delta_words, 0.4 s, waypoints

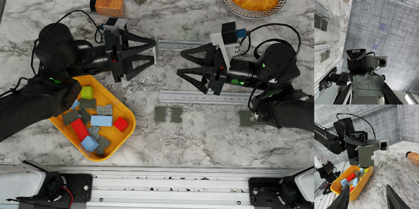R 34 521 263, -98 -2 21, 19 32 93, 53. L -40 495 278, 98 4 17, 0 -97 26, 46. Camera 712, -5 95 30, 100 5 0

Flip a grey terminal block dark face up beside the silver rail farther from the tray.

R left 11 up 29 away 6 tipaway 5 tipleft 5 close 1 L up 2 near 1 tipaway 1 close 11
